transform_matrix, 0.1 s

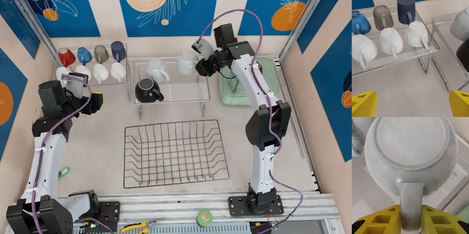R 494 -123 228, 43 44 -79, 72 -70 0, 16. L 362 291 261, 83 -23 -51, -27 -96 1, 70. Camera -144 2 964, 49 -2 -87, -4 -100 0
right matrix: 0.549 0.717 0.429 0.494 0.564 -0.697 0.444 -0.123 0.617 -0.002 -0.787 0.228; gripper: 0.016
left matrix: 0.490 -0.267 0.830 0.362 -0.129 -0.964 -0.234 0.291 0.862 0.008 -0.507 0.261; gripper: 0.070

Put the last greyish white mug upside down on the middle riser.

right matrix: 0.556 0.715 0.424 0.495 0.567 -0.699 0.435 -0.122 0.607 -0.002 -0.794 0.224; gripper: 0.000
left matrix: 0.490 -0.266 0.830 0.362 -0.128 -0.964 -0.233 0.291 0.862 0.008 -0.506 0.261
